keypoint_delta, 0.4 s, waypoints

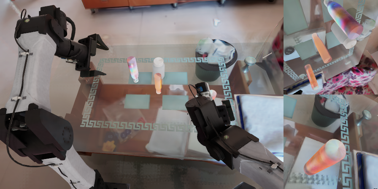R 185 549 284, 32 54 78, 90 -44 -6, 80. L -183 431 421, 52 79 33, 13 -46 88, 91. Camera 700, -9 84 53, 99 11 0

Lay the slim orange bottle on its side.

R482546484508454536521484489 L499482470503486509454519533
